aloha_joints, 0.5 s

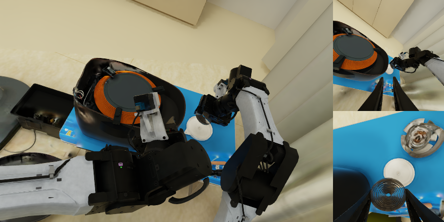R joints -3 129 117 -63 -10 3, 502 -226 103, 26 17 -95, -6 -98 -19, 67. L joints -65 85 71 -19 -55 -65, 291 -67 293, 94 -10 -31, 11 -82 57, 22. Camera 2 1 700, 61 -11 -78, 16 -95 26
[-1.136, 1.478, 1.239, -0.340, -0.952, -1.132, 0.23, -0.056, 2.254, 2.041, -1.099, -0.178, 0.052, 0.71]

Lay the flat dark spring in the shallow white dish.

[-1.136, 1.478, 1.239, -0.341, -0.952, -1.132, 0.24, -0.029, 2.312, 1.947, -0.939, 0.003, 0.006, 0.67]
